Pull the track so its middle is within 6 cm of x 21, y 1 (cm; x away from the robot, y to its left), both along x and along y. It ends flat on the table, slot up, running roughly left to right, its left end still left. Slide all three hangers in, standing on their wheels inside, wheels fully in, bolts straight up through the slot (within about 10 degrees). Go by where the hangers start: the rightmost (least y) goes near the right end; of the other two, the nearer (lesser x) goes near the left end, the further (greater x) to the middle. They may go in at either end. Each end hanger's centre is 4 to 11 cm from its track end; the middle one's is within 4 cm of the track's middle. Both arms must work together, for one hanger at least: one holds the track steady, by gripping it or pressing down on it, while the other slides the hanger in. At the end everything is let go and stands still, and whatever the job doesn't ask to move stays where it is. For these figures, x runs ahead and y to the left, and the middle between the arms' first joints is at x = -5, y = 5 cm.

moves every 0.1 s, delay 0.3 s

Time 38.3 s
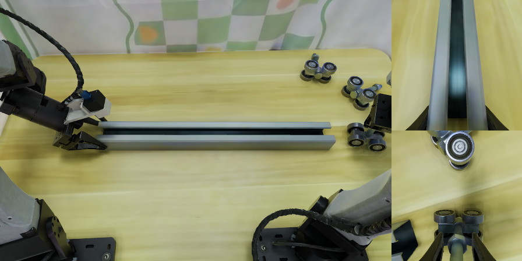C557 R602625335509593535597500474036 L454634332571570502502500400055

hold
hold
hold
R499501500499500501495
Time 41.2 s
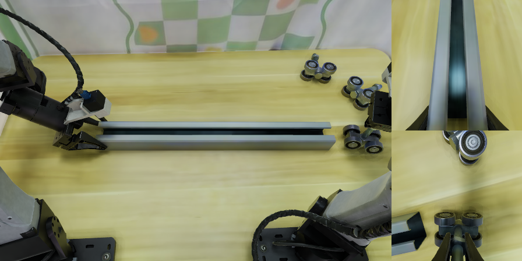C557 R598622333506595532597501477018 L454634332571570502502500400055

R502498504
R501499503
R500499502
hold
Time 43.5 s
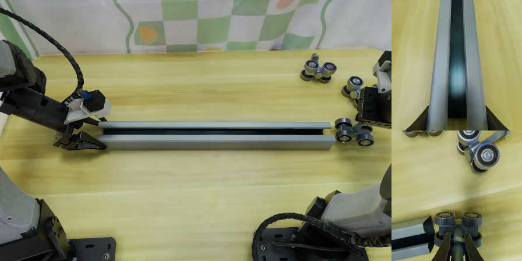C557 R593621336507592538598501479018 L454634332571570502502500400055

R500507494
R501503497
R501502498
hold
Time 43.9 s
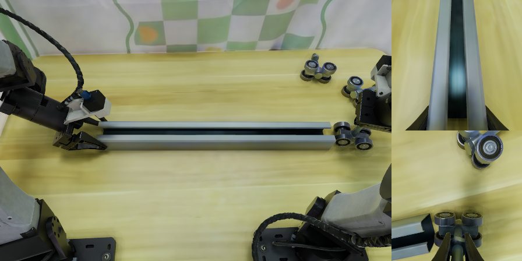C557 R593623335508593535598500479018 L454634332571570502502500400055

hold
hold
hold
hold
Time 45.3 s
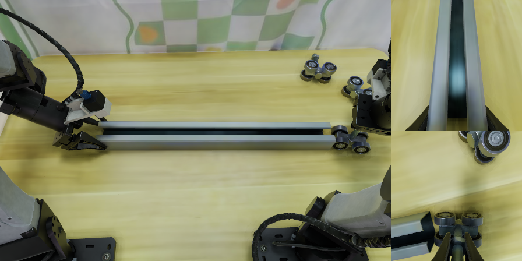C557 R592624334508594534598500479018 L454634332571570502502500400055

R491500497499498500500
R491499499499495500500
R489499500499493500500
R488499501499491500500
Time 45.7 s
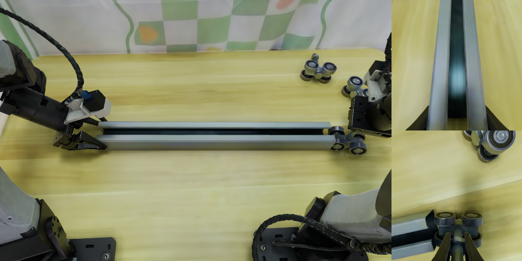C557 R590624333508593535598500479018 L454634332571570502502500400055

R487499502499490500500
R488499501499491500500
R487499501499491501500
R485499501499490502500
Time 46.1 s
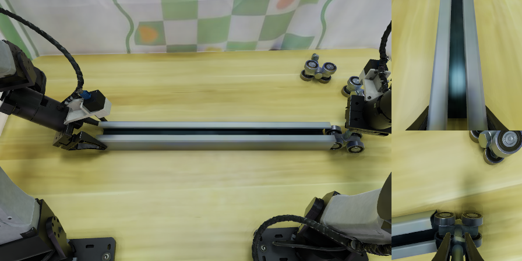C557 R588624334507593535599499483018 L454634332571570502502500400055

R483499501499489502500
R481499501499488503500
R479499501499488504500
R480500501499489505500
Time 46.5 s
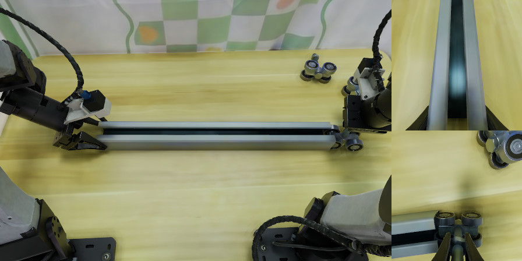C557 R587624335507593535599496490018 L454634332571570502502500400055

R478500500499491505500
R500500500500500500500
R500500500500500500500
hold
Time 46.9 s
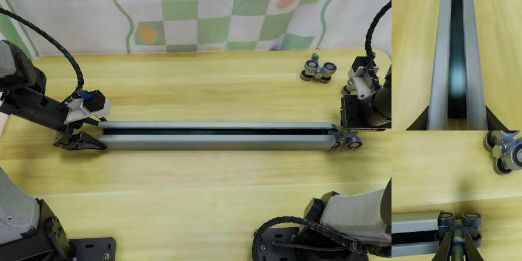C557 R586624336507593536600494497018 L454634331571570502502500400055

hold
R501501499499498503500
R502502499499496505500
R499502499498495506500
R494501499498494506500
R489501498498495505500
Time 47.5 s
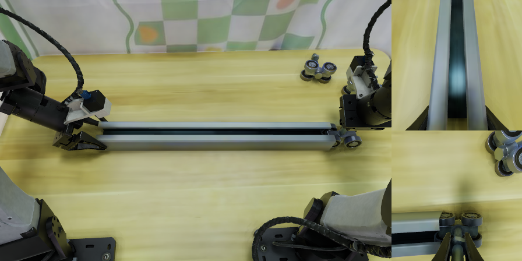C557 R586624336506593536600495498018 L454634331571570501502500400055

R486500498498496504500
R484500497498497504500
R482500497498497504500
R481500497498497504500
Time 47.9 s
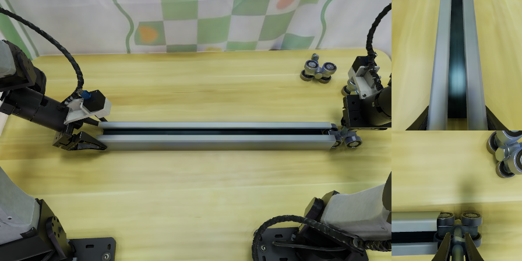C557 R587624336503593536600496500018 L454634331571570501502500400055

R479501496498498505500
R477501496499498506500
R476502495499498506500
R475502495499498506500
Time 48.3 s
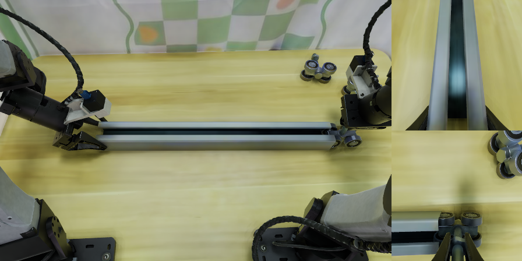C557 R586624337505593536600494501018 L454634331571570501503500400055

R479502495499499506500
R481502495498499505500
R482502495498500504500
R481502495499500504500
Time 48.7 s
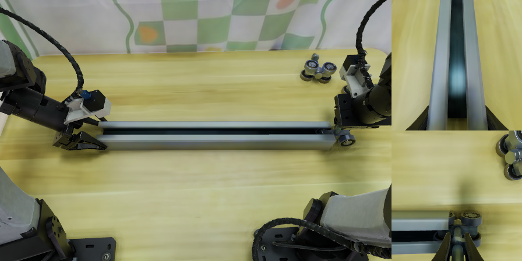C557 R582624337503593536600496503018 L454634332571570502503500400055

R482501495499500503500
R500500500500500500500
R500500500
hold
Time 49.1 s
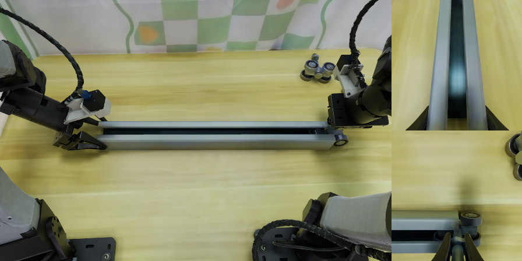C557 R579624337502593536600497503018 L454634332571570502503500400055

hold
R510499500
R519499499500500501500
R526499499
R529497500
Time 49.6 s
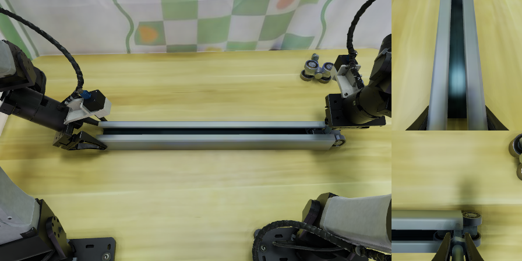C557 R578624337501593536600498503018 L454634332571570502503500400055

R528497500499498499500
R526496500499497500500
R517496500499497500500
R512494501500501501500
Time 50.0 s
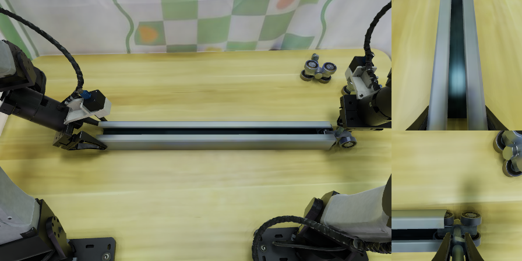C557 R586624336501593536600499500018 L454634332571570502503500400055

R509492501500505502500
R511490502500509502500
R510491503501508502500
R511490504501509501500
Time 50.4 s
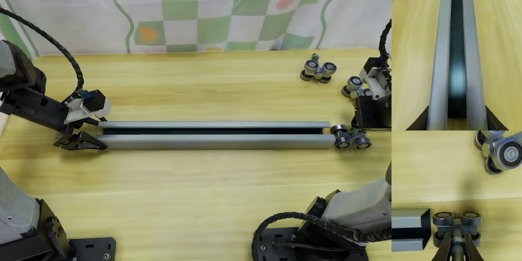C557 R592624335502594534600498499018 L454634332571570502503500400055

R511490504501509501500
R512490504501510500500
R513489503501510500500
R513490503501510500500
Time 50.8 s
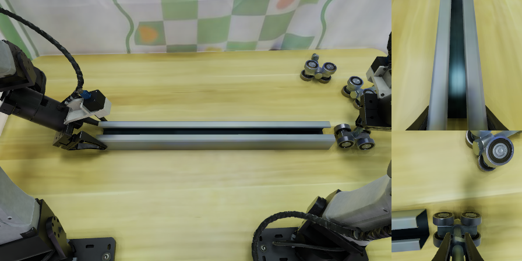C557 R594624335503594534600499492018 L454634332571570502503500400055

R512490503501509500500
R509491504502506500500
R506492504502504500500
R505492504501503499500
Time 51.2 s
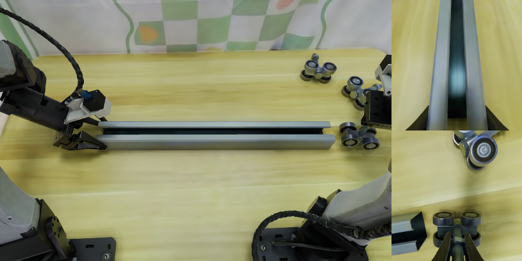C557 R597622335506594533598499483018 L454634332571570502503500400055

R505492504
R505492504
R504493504
R502496502
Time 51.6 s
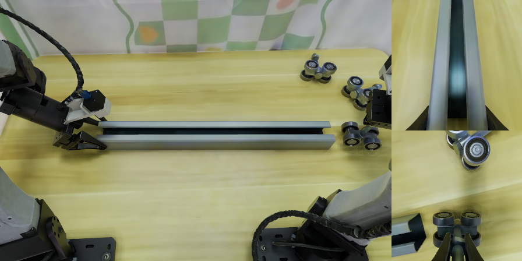C557 R598622335507594533598500480018 L454634332571570502503500400055

hold
hold
hold
hold
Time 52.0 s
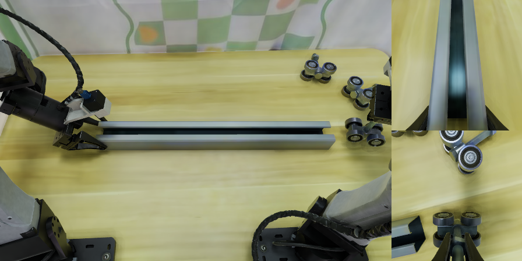C557 R599620336508594534598499479018 L454634332571570502503500400055

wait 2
R495502500
R492505498
R490506497500500499500
R487508496
R486507496500500498500
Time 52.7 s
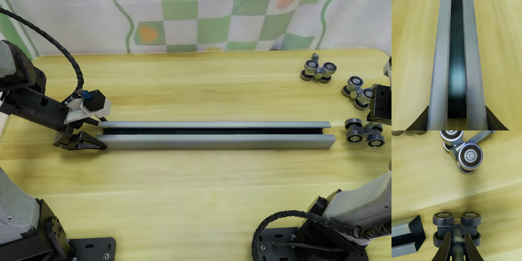C557 R599620336508594533598499478018 L454634332571570502503500400055

R488505496
R489504497501500497500
R491504497501500497500
R493503498
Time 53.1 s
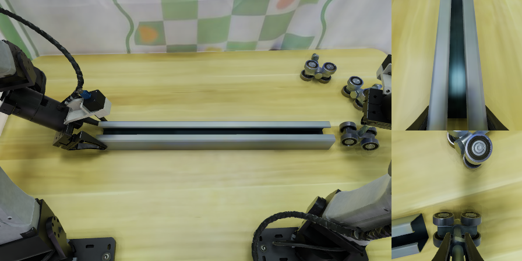C557 R596623335508595532598499478018 L454634332571570502503500400055

R495502498
R497501498
R497501498
R496501498
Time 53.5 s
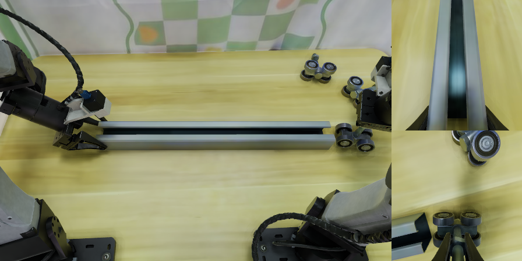C557 R594623335510595531597497478018 L454634332571570502503500400055

R496501498
R497501499
hold
hold
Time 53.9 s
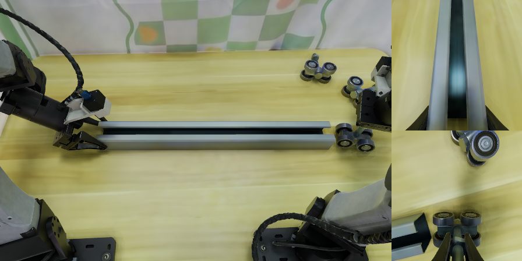C557 R594623334510594532597497478018 L454634332571570502503500400055

hold
hold
hold
hold
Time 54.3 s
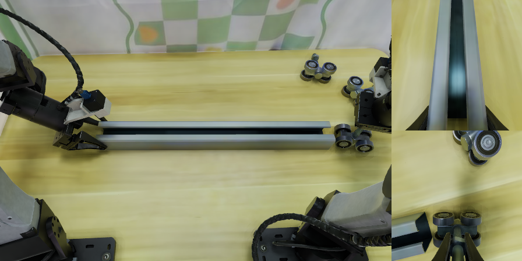C557 R594624334511594532597496478018 L454634332571570502503500400055

R496501500
R494502500
R492502500
R493501499
R494501497
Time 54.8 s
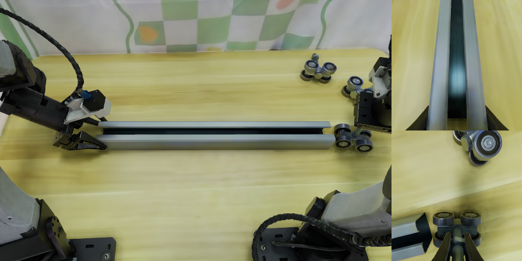C557 R593624334511594532598496478018 L454634332571570502503500400055

R494500496
R494500495
R496500496
R495501498499498500500
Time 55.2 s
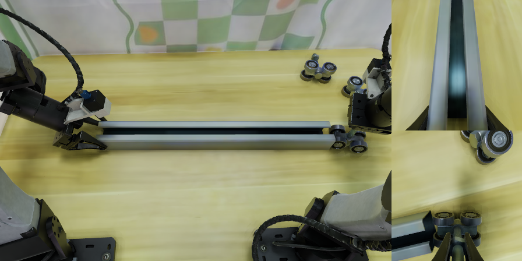C557 R590624334511594532598496479018 L454634332571570502503500400055

R493502499499495500500
R491502501498492500500
R490502501499491500500
R489502502499490500500
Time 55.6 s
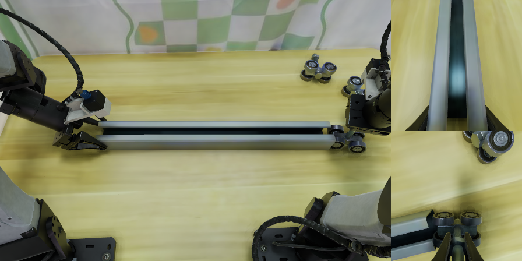C557 R589624334511593534598496479018 L454634332571570502503500400055

R491502501499492501500
R491501501499491501500
R490501501499491502500
R487501502499490502500
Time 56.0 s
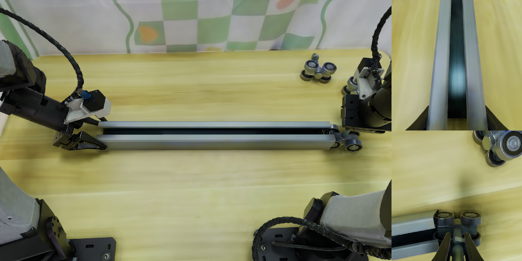C557 R587624335510593534599494486018 L454634332571570502503500400055

R485501502499489502500
R484501503499488503500
R485501502499489504500
R485502500498492504500
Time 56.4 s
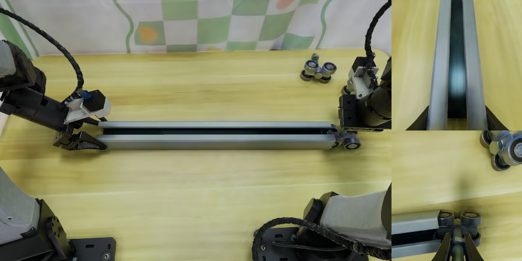C557 R586624335510593535599493492018 L454634332571570502503500400055

R485502499498494504500
R485501499498495503500
R485501498498496503500
R485501498499497503500
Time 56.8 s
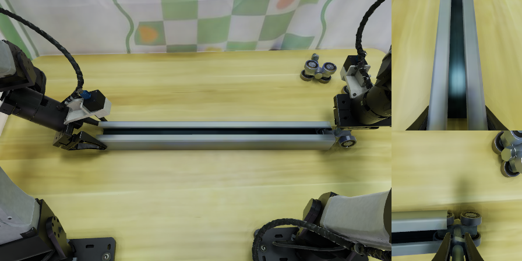C557 R583624336507593535600493500018 L454634332571570502503500400055

R489502497499498503500
R490501497
R490501498499501502500
R488501498
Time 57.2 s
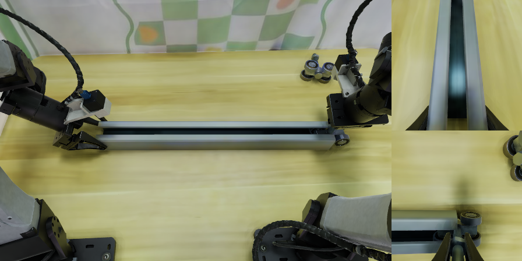C557 R579624337505594535600493504018 L454634332571570502503500400055

R489502497499502502500
R487502497499501503500
R489502497499501503500
R489502498
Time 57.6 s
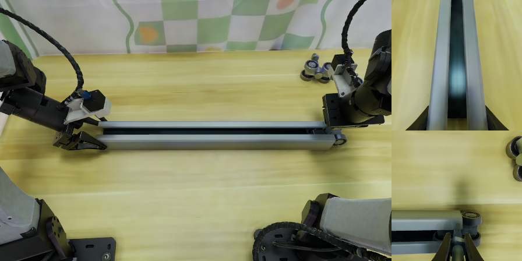C557 R576624337505593535600493504018 L454634332571570502503500400055

R491501498
R493501497
R496501498
R499501497
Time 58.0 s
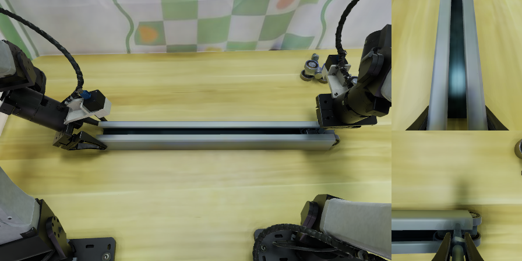C557 R574624337504593535600494503018 L454634332571570502503500400055

R499502497
R499502498
R499501498
R499501498
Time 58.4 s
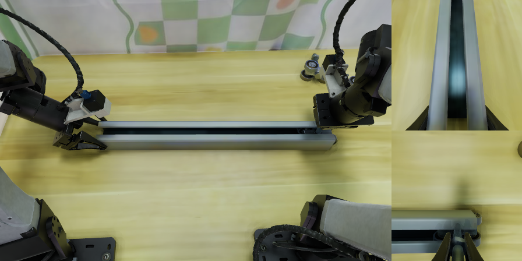C557 R572624336504594535600495503018 L454634332571570502503500400055

R499501498
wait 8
R500501499499500500521
R500501499499500500521
R500501499499500500513
hold
hold
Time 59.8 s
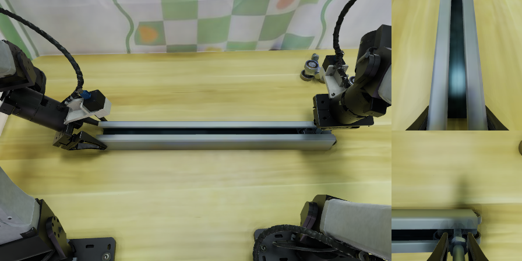C557 R572624336503594535600495503037 L454634332571570502503500400055

hold
R500499503505503504500
R499499505509506509500
R498499506513509513500
R497501506515510516500
R495502506516510517500
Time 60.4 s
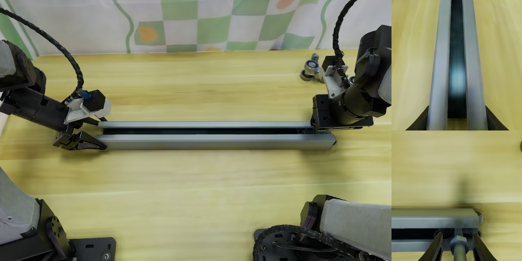C557 R572624336503593536600496502037 L454634332571570502503500400055

R494500509518509518500
R494499510518509518500
R494497511519509517500
R494496512519509517500
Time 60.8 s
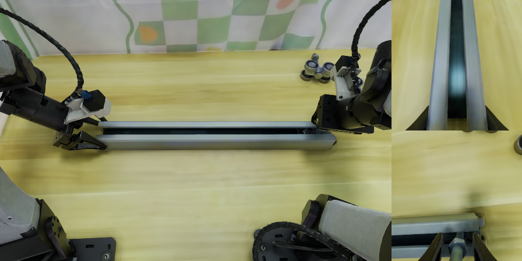C557 R572624337495588547599510492037 L454634332571570502503500400055

R495496511520509517500
R496495512520509517500
R497494512520509517500
R492492511516506512500
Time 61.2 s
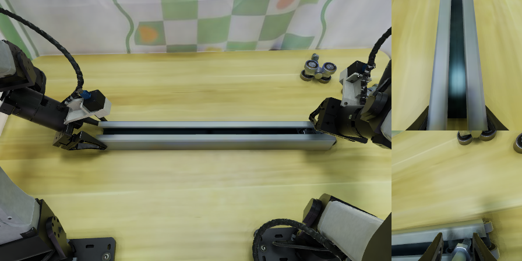C557 R571624339488577563594529483037 L454634332571570502503500400055

R488492508512503507500
R478493505508501504500
R468495503505499503500
R461498501504500503500
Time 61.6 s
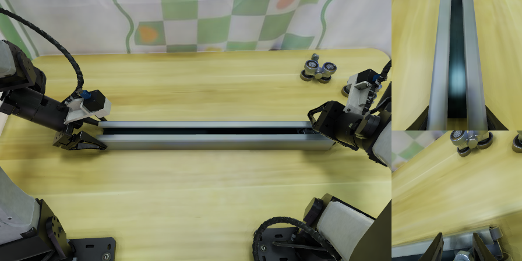C557 R570624341485567573588543479037 L454634332571570502503500400055

R460501499503503503500
R461502499502506503500
R475502501502507503500
R479502502502509503500
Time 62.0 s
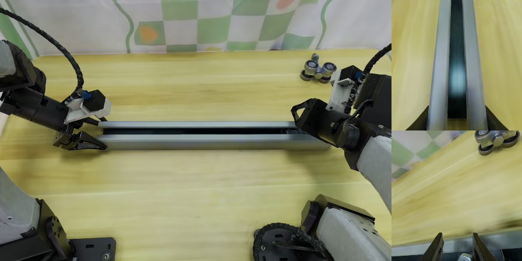C557 R556622341480563575588545486037 L454634332571570502503500400055

R477502502503510503500
R467501502504508502500
R476501502503508503500
R480500504504510503500
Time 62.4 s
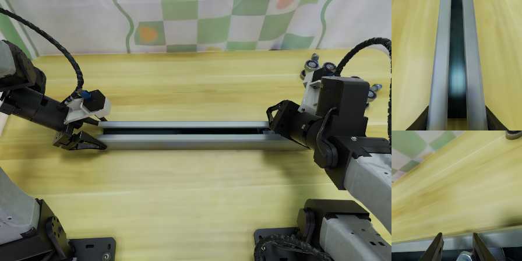C557 R546622340478563575588546486037 L454634332571570502503500400055

R478499505504511503500
R468498504505509503500
R475496505505508504500
R475491508506509505500
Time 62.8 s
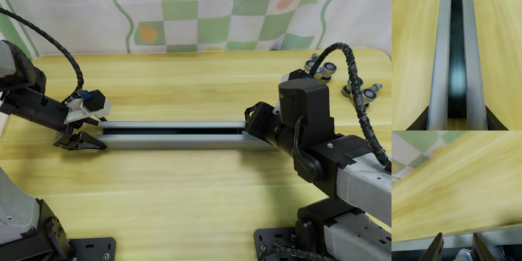C557 R534622339478562576587547486037 L454634332571570502503500400055

R472493507505509505500
R462493506505507506500
R469492506505506506500
R470493505505506507500
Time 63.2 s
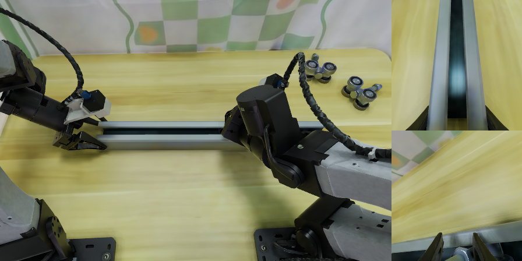C557 R522624338481561577587546484037 L454634332571570502503500400055

R468493505505506506500
R459493505505505506500
R467494504504504506500
R468494504504505506500
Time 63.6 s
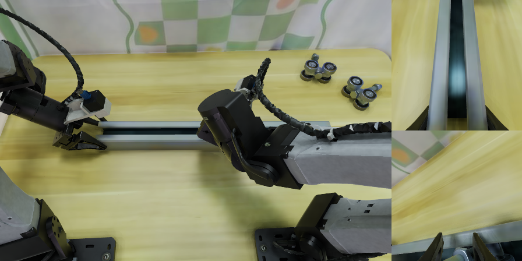C557 R512624338481560578586548484037 L453634332571570502502500400055

R467494504505506506500
R459494504505505505500
R467494504504504505500
R469494504504505505500
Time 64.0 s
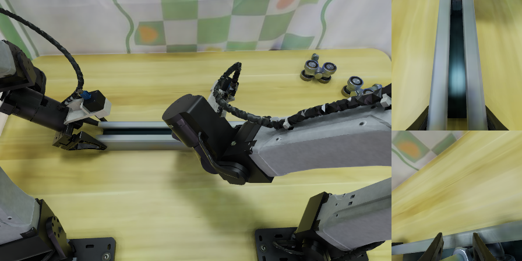C557 R500624338480558579585550484037 L453634332571570502502500400055

R468495504504505505500
R461496503505505504500
R469497502504504503500
R472498502504504503500
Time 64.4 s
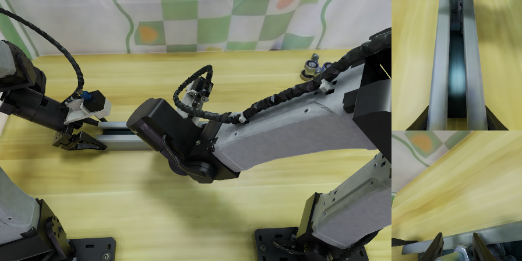C557 R486623338479556580583553484037 L453634332571570502502500400055

R473499503503505502500
R475500503503504501500
R478500502502503501500
R490501502502503500500
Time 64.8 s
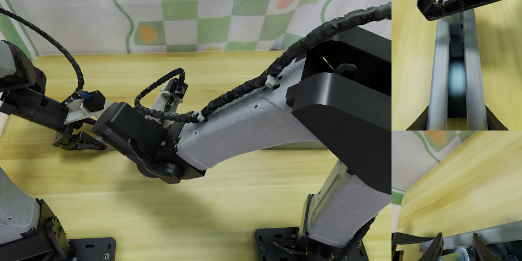C557 R474622338478554581581556484037 L453634332571571502502500400055

R496502503502503499500
R502498492502503499500
R506493481502503499500
R511475477502502499500
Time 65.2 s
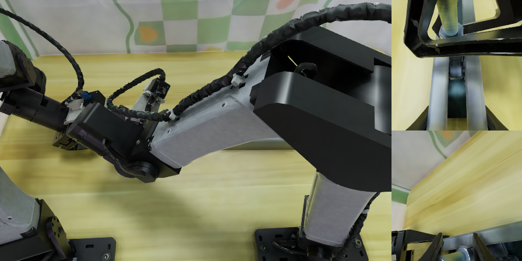C557 R467621338478553581580558484037 L453634332571571502502500400055

R515456480502503500500
R527443496503503500500
R536440510503505499500
R534463513503504496500
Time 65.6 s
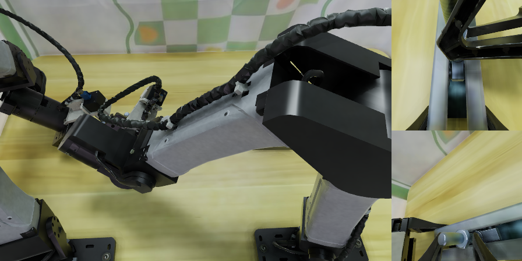C557 R467619332477554581581557485037 L453635332571571502502500400055

R524485511502504494500
R514502506501502493500
R510505504501501493500
R507504505502501495500
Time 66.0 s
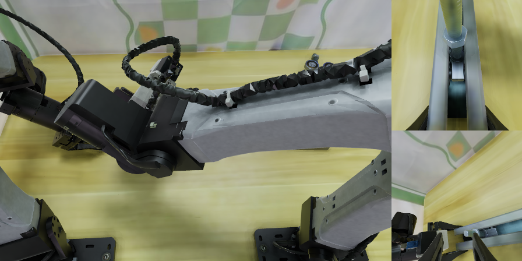C557 R473601332476551582577562484037 L453635332571571502502500400055

R506503505502501496500
R505502504502502497500
R505502504501502498500
R505502503
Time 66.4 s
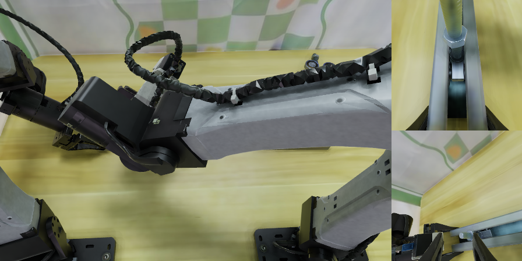C557 R474601332477552582579559484037 L453635332571571502502500400055

R504503502
R503503501
R502503500
R501503500
